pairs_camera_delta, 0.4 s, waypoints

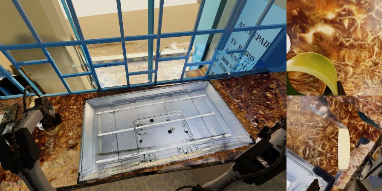R 669 230 810, 35 27 90, 70 56 -44, 48. L -546 181 940, -9 41 91, 92 -31 24, 9. Camera 890, 0 -64 -77

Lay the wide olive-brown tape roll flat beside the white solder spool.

R: position x=+3 y=+4 z=-6 rotation rx=-1.4 ry=+0.4 rz=+0.3 grip=+1 | L: position x=+0 y=+19 z=+5 rotation rx=-3.1 ry=+0.6 rz=-0.5 grip=-9
